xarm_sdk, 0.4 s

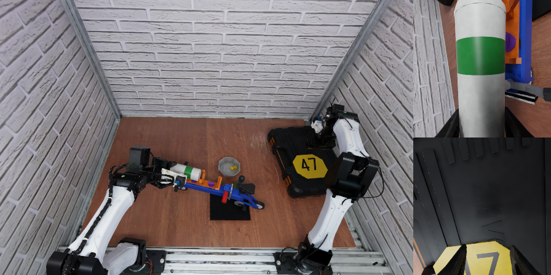R 456 -443 125, 20 -2 -98, -8 -100 0, 50. L 293 191 178, 55 -52 -65, -68 17 -71, 47. Camera -115 66 891, 63 -1 -78, 1 -100 2
right.set_servo_cartesian([456.0, -442.9, 125.3, 180.0, -11.8, -4.4])
right.set_gripper_position(449)
left.set_servo_cartesian([292.9, 191.3, 177.8, -132.3, -15.0, -120.0])
left.set_gripper_position(424)

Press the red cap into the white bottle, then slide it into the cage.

right.set_servo_cartesian([456.2, -442.9, 125.4, 179.9, -11.8, -4.4])
right.set_gripper_position(455)
left.set_servo_cartesian([287.5, 185.7, 173.0, -132.3, -15.5, -119.1])
left.set_gripper_position(24)
